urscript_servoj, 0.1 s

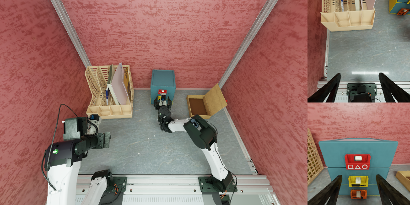R joints 40 134 78 61 44 -3, 521 -14 149, 100 -6 6, -6 -100 2, 75. L joints 10 46 65 -78 5 8, 177 321 235, 51 0 -86, 0 -100 0, 88. Camera -47 59 799, 63 -1 -78, 0 -100 1
servoj([0.7035, 2.3419, 1.3628, 1.0562, 0.7660, -0.0574]) # right
rq_move(50) # right
servoj([0.1779, 0.8109, 1.1412, -1.3596, 0.0950, 0.1480]) # left
rq_move(17) # left

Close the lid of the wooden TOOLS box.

servoj([0.7275, 2.2746, 1.3083, 1.0716, 0.7915, -0.0627]) # right
rq_move(48) # right
rq_move(15) # left
